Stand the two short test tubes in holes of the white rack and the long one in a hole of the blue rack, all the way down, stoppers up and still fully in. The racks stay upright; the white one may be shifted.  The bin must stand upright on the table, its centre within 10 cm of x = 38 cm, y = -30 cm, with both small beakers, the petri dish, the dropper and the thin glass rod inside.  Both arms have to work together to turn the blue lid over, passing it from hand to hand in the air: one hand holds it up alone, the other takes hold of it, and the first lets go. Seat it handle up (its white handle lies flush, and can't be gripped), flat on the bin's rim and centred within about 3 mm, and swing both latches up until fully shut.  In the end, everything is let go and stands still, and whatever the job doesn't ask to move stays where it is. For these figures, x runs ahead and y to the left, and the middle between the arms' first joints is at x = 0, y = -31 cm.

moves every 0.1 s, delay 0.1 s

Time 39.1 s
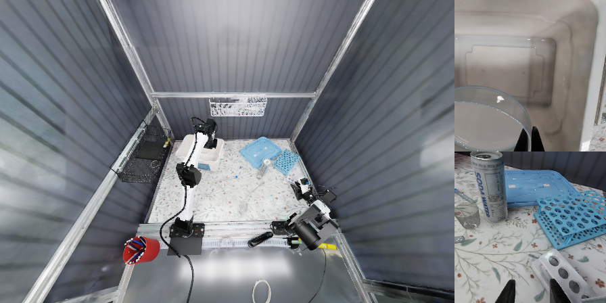C551 R607700340469537587592489537030 L468675396500595531599505485003

R475499511497488495500
R475497513497488495500
R474497515497488494500
R476496514498488495500
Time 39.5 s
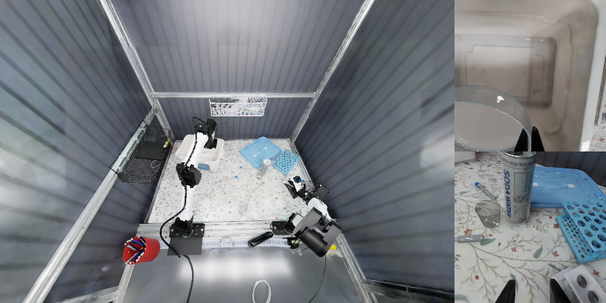C551 R594701343455543578583488555030 L468675396500595531599505485003

R475498515498489495500
R474498516497489495500
R473497516498489495500
R473497516499489495500
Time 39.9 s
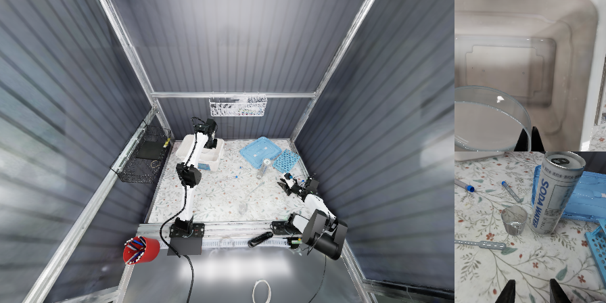C551 R582702346443548567571488569030 L468675396500595531599505485003

R472497517499489495500
R471497517499488495500
R469497517499488495500
R467497517499488495500
